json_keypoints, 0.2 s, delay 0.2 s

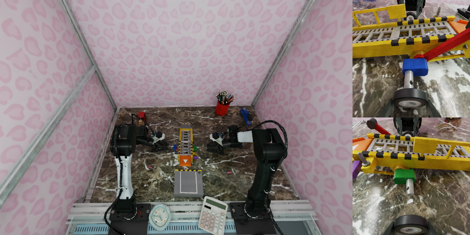R 346 -142 28, 5 89 -45, 99 -11 -11, 39. L 363 135 23, -10 -93 -34, -99 7 10, 39. Camera -122 59 876, 65 1 -76, -1 -100 -2
{"right": {"points": [339.5, -249.6, 82.0, 316.3, -139.2, 31.5, 374.9, -145.8, 25.2]}, "left": {"points": [375.2, 247.2, 64.4, 333.6, 137.4, 26.0, 392.0, 133.2, 20.0]}}

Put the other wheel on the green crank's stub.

{"right": {"points": [340.6, -230.9, 68.1, 321.3, -116.6, 29.0, 368.4, -120.1, 24.2]}, "left": {"points": [375.2, 247.1, 64.5, 339.3, 136.9, 25.6, 386.3, 133.5, 20.7]}}
